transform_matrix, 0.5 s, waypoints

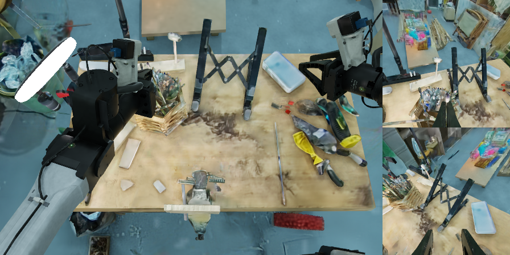R 404 -250 255, 67 55 -50, 53 -82 -19, 36. L 412 82 247, 81 -43 -40, -41 -90 16, 3. Camera 65 22 816, 37 -3 -93, -8 -100 0
right matrix: 0.521 0.532 0.668 0.404 0.139 -0.825 0.548 -0.250 0.842 -0.193 -0.503 0.255; gripper: 0.036
left matrix: 0.427 -0.405 0.808 0.412 -0.035 -0.901 -0.433 0.082 0.903 0.157 -0.399 0.247; gripper: 0.003

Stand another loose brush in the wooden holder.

right matrix: 0.518 0.530 0.671 0.404 0.139 -0.827 0.545 -0.250 0.844 -0.189 -0.502 0.254; gripper: 0.035
left matrix: 0.439 -0.405 0.802 0.412 -0.046 -0.902 -0.430 0.079 0.897 0.153 -0.414 0.235; gripper: 0.000
